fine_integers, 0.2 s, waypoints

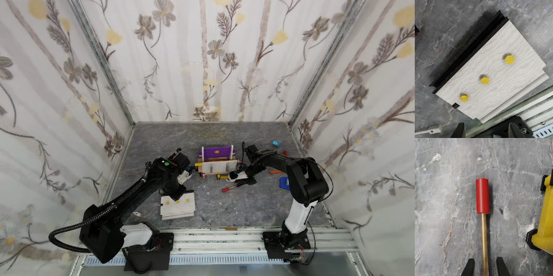R 266 -116 33, -20 50 -84, 94 33 -3, 20. L 168 197 132, 0 -1 -100, -61 -79 1, 39. Camera -127 63 893, 64 -2 -77, -1 -100 1
26631,-11604,3261,-15352,-21407,-4163,1989,16817,19727,13239,29645,-10182,-22,3935

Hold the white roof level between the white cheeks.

26808,-12122,5532,-15140,-21674,-4391,2036,16810,19730,13230,29650,-10152,-14,4016
